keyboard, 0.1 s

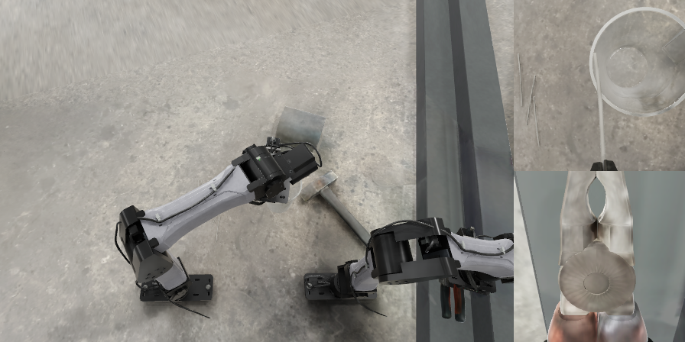R 516 835 128, 6 100 -2, 97 -7 -24, 50. L 31 710 327, 1 93 36, 99 3 -13, 2. Camera 952, 1 88 47, 100 -1 0

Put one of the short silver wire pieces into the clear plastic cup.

R> a1 f2 x41 L> d8 f10 w6 k3 j1 x2
